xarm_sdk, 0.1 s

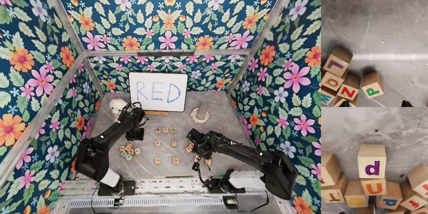R 168 -181 81, 14 -10 -98, 50 87 -2, 51. L 249 206 104, -2 1 -100, -1 -100 -1, 49. Camera -100 61 875, 62 -1 -79, -2 -100 0
right.set_servo_cartesian([168.0, -180.8, 80.7, -179.1, 10.1, 150.4])
right.set_gripper_position(465)
left.set_servo_cartesian([249.1, 206.2, 104.0, -179.6, 1.0, -0.4])
left.set_gripper_position(451)

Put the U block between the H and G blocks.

right.set_servo_cartesian([165.7, -181.0, 82.6, -179.7, 11.5, 154.5])
right.set_gripper_position(471)
left.set_servo_cartesian([249.2, 206.2, 104.1, -179.6, 1.0, -0.4])
left.set_gripper_position(459)
